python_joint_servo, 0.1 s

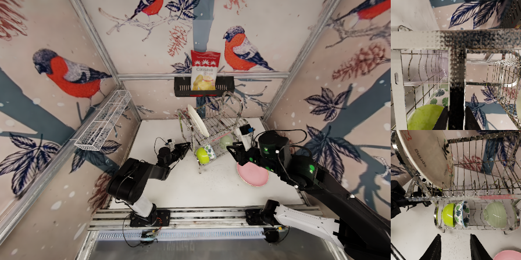R joints 47 58 73 -45 9 13, 233 -99 344, 69 52 -51, 53 -84 -14, 32. L joints -18 98 26 66 27 -87, 372 108 146, 71 -70 -10, 6 -8 100, 19. Camera -48 62 797, 64 0 -77, -1 -100 -1
right.servo_j([0.813, 1.009, 1.267, -0.783, 0.153, 0.230])
right.gripper.move(0.032)
left.servo_j([-0.309, 1.704, 0.456, 1.159, 0.476, -1.510])
left.gripper.move(0.019)

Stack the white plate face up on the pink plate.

right.servo_j([0.725, 1.125, 1.304, -0.389, -0.182, 0.091])
right.gripper.move(0.034)
left.servo_j([-0.303, 1.704, 0.456, 1.154, 0.474, -1.510])
left.gripper.move(0.005)
